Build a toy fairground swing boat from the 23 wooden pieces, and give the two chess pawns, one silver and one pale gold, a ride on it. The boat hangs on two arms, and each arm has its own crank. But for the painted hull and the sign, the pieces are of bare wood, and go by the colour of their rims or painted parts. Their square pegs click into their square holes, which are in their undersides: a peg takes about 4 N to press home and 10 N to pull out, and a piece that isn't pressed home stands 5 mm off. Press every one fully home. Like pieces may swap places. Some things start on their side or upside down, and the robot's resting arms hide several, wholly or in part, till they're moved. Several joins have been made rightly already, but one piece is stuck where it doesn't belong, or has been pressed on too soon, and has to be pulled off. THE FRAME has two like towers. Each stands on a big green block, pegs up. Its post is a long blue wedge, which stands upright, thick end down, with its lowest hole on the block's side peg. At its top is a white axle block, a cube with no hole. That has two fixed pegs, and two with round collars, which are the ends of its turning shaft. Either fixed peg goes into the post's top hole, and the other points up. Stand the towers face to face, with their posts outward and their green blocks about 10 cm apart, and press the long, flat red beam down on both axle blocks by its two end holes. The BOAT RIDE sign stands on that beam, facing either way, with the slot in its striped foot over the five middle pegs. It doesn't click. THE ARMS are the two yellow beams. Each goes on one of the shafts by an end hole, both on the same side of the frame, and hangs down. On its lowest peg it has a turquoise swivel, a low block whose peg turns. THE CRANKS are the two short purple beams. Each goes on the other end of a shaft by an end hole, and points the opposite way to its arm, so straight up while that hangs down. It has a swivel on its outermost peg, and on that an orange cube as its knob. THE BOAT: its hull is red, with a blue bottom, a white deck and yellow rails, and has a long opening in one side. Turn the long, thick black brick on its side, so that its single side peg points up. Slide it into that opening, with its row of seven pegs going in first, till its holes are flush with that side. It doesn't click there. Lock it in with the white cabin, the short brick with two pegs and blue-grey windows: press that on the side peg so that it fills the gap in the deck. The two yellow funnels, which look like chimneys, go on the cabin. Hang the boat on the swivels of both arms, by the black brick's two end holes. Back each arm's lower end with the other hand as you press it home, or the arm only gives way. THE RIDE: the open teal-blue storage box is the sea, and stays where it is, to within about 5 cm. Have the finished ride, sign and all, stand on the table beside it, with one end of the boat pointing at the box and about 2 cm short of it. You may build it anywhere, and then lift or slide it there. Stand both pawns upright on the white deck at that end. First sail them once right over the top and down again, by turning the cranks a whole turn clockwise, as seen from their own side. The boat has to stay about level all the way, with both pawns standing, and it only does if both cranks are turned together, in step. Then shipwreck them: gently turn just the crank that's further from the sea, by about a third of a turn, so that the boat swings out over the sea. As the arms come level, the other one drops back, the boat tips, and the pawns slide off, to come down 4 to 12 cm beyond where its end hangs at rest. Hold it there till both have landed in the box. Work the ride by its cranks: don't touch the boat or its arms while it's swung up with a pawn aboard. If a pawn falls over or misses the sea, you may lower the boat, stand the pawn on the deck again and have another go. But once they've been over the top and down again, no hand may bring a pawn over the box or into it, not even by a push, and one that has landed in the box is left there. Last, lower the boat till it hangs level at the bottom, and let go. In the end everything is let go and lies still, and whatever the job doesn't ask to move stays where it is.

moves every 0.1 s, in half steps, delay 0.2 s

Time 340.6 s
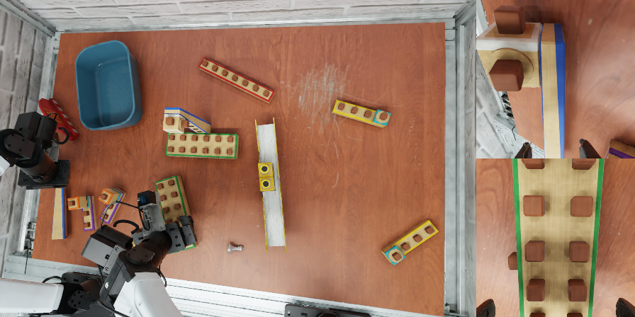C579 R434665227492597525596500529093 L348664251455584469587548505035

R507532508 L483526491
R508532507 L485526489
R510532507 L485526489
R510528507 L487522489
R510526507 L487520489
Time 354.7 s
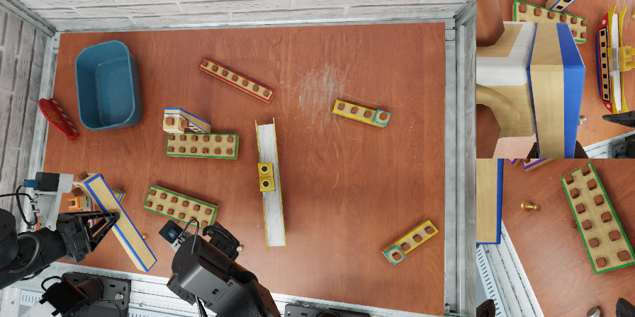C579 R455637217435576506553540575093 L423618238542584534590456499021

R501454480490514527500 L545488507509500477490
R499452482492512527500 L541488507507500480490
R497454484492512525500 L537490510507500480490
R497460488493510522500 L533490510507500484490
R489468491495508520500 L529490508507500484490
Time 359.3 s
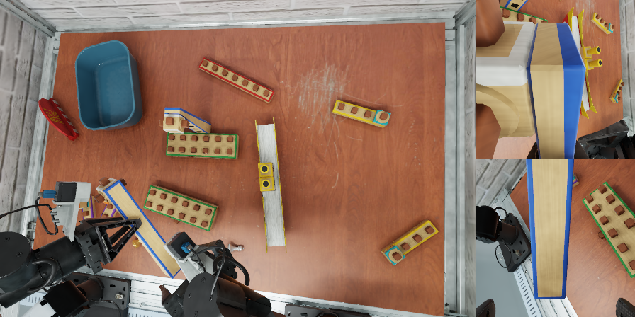C579 R454627212420559512553559561093 L435617235558572538579440493021

R472522506 L506500506
R472524504 L504500506
R476518508 L504500506
R478512507 L504500506
R481510509 L504500506
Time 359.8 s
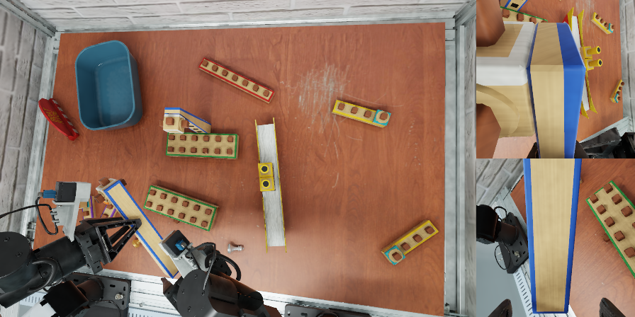C579 R451630212420559510551559562068 L435617235558572538579439493021

R482512507 L504500506
R484514507 L504500506
R486512505 L504502506
R488512505 L502504504
R492512505 L500504504
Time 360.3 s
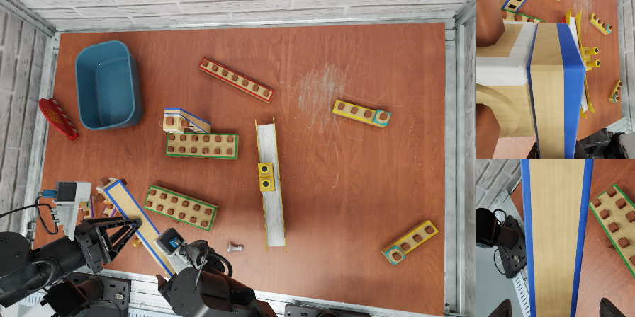C579 R447631213419558511551559562068 L436617235559571538579439492021

R494510504
R496510502
R496510502 L498504502
R496510502 L498504502
R496510502 L498504502
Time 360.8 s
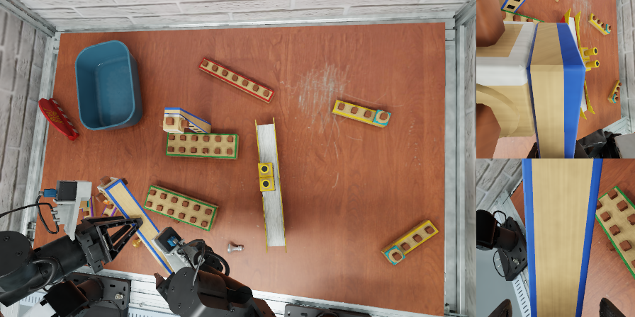C579 R446632213419558511551559562068 L436617236559571538578438492021

R498510500 L500504502
R498510500 L500504500
R498510502
R498510502
R498508502
R498510502
R498510502
R498510502
R500510502
R500510502
R500508500
R500506500
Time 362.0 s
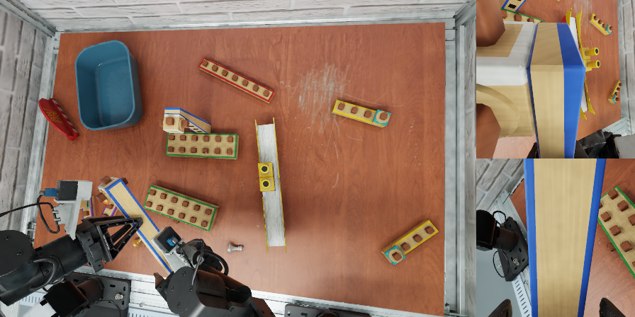C579 R446632213419558511551559562068 L436617236559571538578438493021

R500506502
R500506502
R500506502
R500506500
R500506500
R500506500
R500506500
R500504500
R500504500
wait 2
R500502500498500500460
R500502500498500500460
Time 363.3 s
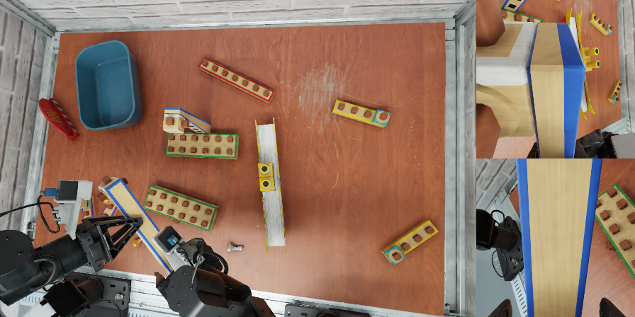C579 R446633213419558511551559562068 L436617236559571538579438493021

R500500500498500500460
R500500500500500500469
R500500500500500500469
R500500500500500500469
hold
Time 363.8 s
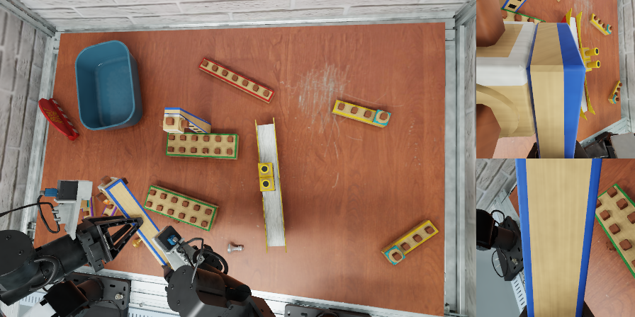C579 R445633213419558511551559562031 L436617236559571538579438493021

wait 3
L500500500500500500526
L500500500500500500526
L500500500500500500522
R498496502
R498494502 L498504498
R498494502 L498504498
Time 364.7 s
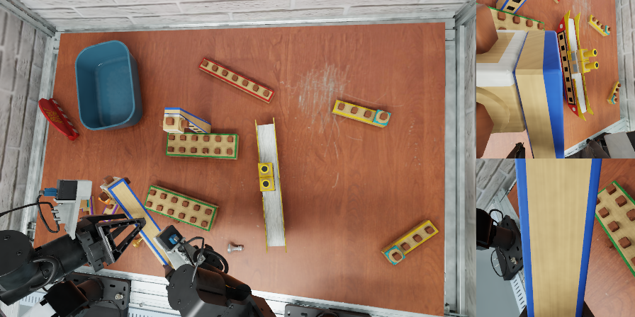C579 R446634213420559511552560561031 L437617236560570539578438492045

R498492502 L498504498
R498494502 L498504498
R498494502 L498504498
R498494502 L498504498
R498494502 L498504498
R498494502 L498504498
R498494502 L498502498
R498494502 L498504498
R498494502 L498504498
R498494502 L498502498
R498494502 L498502498
R498494502 L498504498
R498494502 L498502498
R498494502 L498502498
R498494500 L498504498
R498494500 L498502498
R498494502 L498502498
R498494500 L498502498
R498494500 L498504498
R498494500 L498502498
R498494502
R498494500
R498494502
R498494502
R498494502
R498494502
R498494500
R498494500
R498494500 L494492496
R498494500 L485484491
R498494500 L471466480
R498494500 L458446471
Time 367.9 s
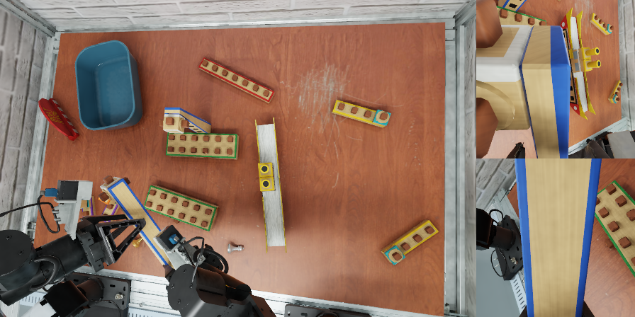C579 R446634213420559511552560561031 L436617236559572538579439493045

R498494502 L447454453508510503500
R498496500 L442474442513520509500
L446500439511522515500
L448526441509532521500
L448548443510538527500
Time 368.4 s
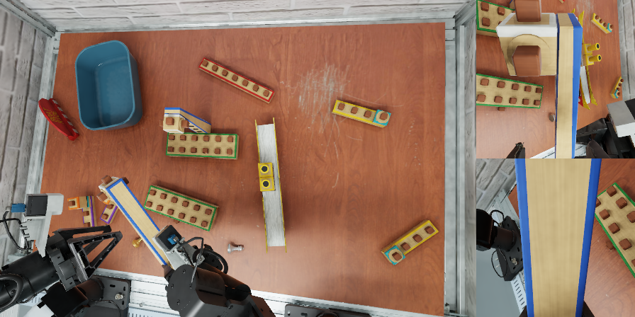C579 R445633213420559511552560561031 L427612230558571540580441490045

R500494504506504498490 L449560449510544531500
R503488508512510495490 L453558451514550531500
R503476516521518491490 L459554457514554529500
R507468522529524486490 L463552460514558527500
R512462527533530482490 L470552464514560525500
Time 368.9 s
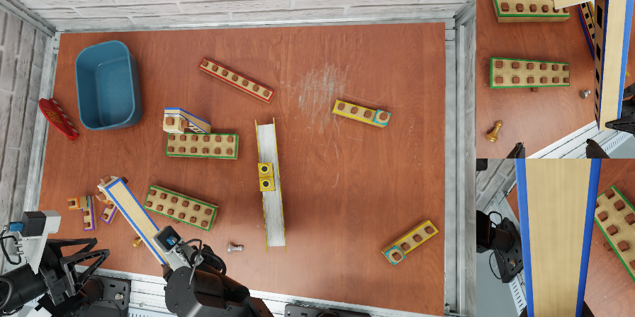C579 R445633213421559514553557562031 L416620222552578534585456471045

R516464533535536480490 L474550468516562523500
R522470537535538478490 L478550471515564519500
R527474538535540476490 L480550477515564517500
R531474540535542476490 L485550483513564515500
R531472540535542476490 L489550487511564515500
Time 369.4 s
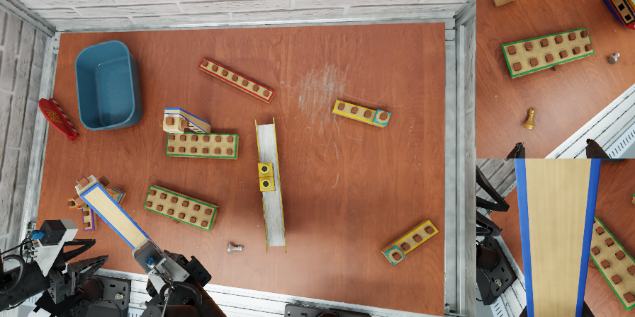C579 R443625216428560536565540565031 L409630218548584525578473443045

R531476540537544476490 L493550492511564511500
R531482542536544474490 L496548496513564509500
R531484542536544474490 L500548504514564505500
R533482542536544474490 L505544512516564503500
R533476542536544474490 L509544519516564499500
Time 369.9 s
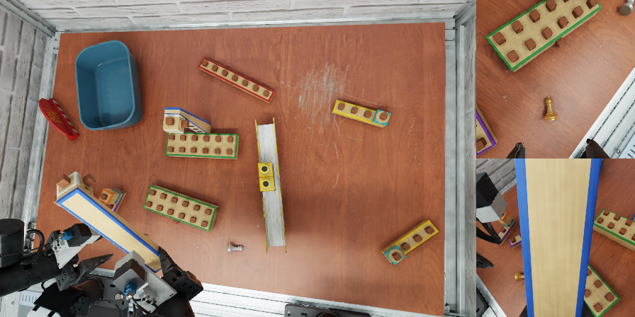C579 R444617220443555560579519558031 L405641217544589512557483419045

R535472540538544473490 L514542523516564497500
R534474536537542476490 L518544529514564495500
R534478532535538476490 L522540535516562493500
R534482528529534478490 L529540540515562491500
R532484524525530480490 L535536548517560487500
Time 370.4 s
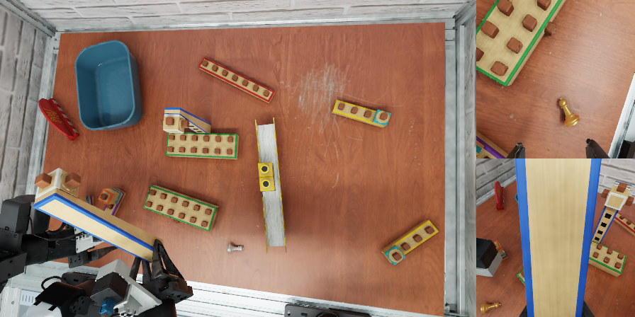C579 R445611225462546580590499543031 L405652221542591499525488404045

R529488518521526483490 L542528557517558485500
R525492512517522485490 L548520563519554483500
R523498509513516487490 L541506547515540485500
R520502507509514487490 L540502537513532485500
R520504507509512489490 L538500530507526486500
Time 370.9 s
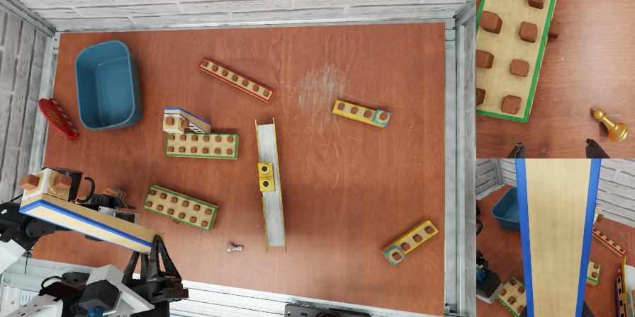C579 R447608228473538589594490533031 L408661229542590491495492400045

R518504507507512490490 L538500528503524486500
R516504505507510490490 L536498524501520488500
R514506505505510492490 L533494518501516488500
R512506503505510492490 L531492514501512488500
R512506503505510492490 L524492506499508490500
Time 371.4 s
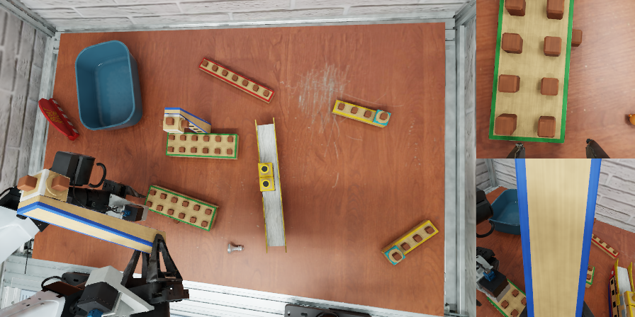C579 R448607229477536590595487530031 L412664237544589489480498402045

R512504503505510492490 L524494504497508490500
R514504503506510494490 L526492504495508492500
R514504503506508494490 L524492504495506492500
R514506503506508494490 L524492502495506492500
R514506503504508494490 L520494499495506492500
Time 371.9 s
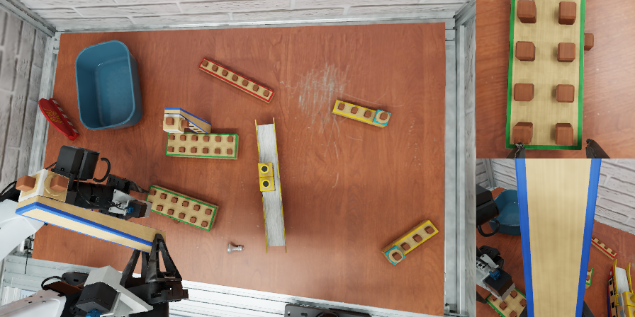C579 R448607229478535591595486529031 L414665240545589489475501403045

R514506503504508494490 L520494497495506492500
R514506503504508494490 L520494497495504492500
R514506503504508494490 L520494497495504492500
R514506503504508494490 L522494497495504492500
R514506503504508494490 L522494497495504492500
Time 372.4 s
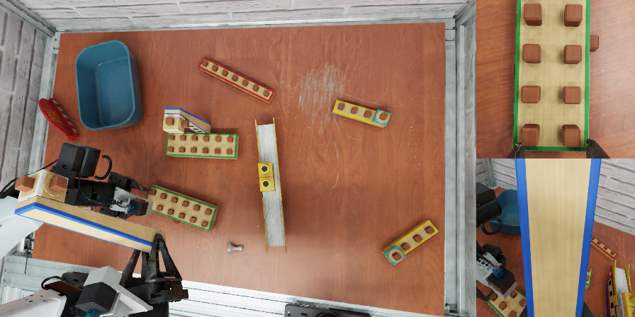C579 R448607229478535591595485529031 L415664241545589489474501403045

R514506503504508494490 L520494495495504492500
R512506501504508494490 L518494495493504492500
R510508501502506494490 L518496495493504492500
R506508500 L518496495493504492500
R504506500 L518496495495504492500
R502504500 L518496495495504492500
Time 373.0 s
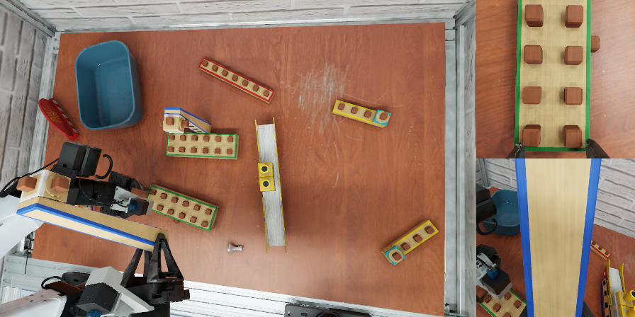C579 R449607229481534592595483526031 L415664242545589489474501403045

R502504498 L518496495495504492500
R502504498 L518496495495504492500
L518496495495504492500
L518496495495504492500
L518496493495504492500
L516496493495502492500
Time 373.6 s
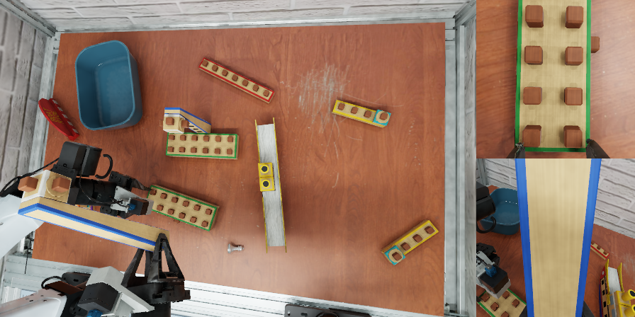C579 R449607229481534592595482526031 L415664242545589489474501403045

L514496493496502494500
L510498493496502496500
L510498493496502496500
L510498493496502496500
L510498493496502496500
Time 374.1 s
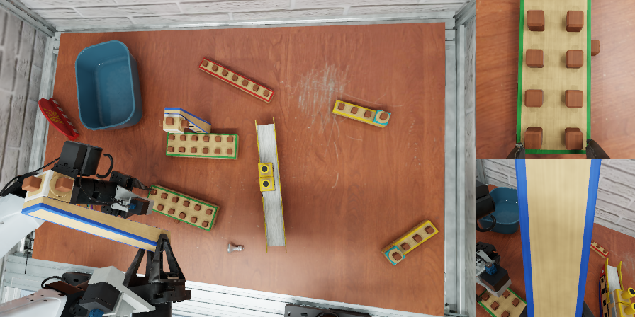C579 R449608229482534592595482525031 L416664242546588488473501404045

L510498493496502496500
L509498491496502496500
L507498492
L509498489498502498540
L511498487496500498540
L503500492498500498531
L492500499498498500510
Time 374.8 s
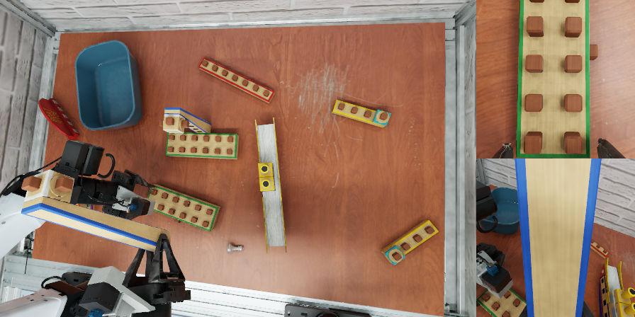C579 R449608229482534592595482525031 L418664241547587487472501404073

L494510500498498500506
L500516498
L508526497
L512530495
L511530491
